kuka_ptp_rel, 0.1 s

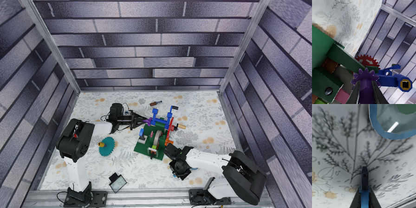R joints 49 79 32 -43 -4 101, 112 -159 13, -5 6 -100, -79 -61 0, 13. L joints -18 114 59 26 58 -91, 390 25 125, 16 -95 -26, 46 -16 87, 20. Camera -115 -36 903, 63 -1 -78, -2 -100 0

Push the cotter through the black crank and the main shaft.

R: PTP_REL {A1 0.22, A2 -0.95, A3 1.35, A4 -2.48, A5 0.19, A6 0.22}
R: GRIP(0.0)
L: GRIP(0.0)
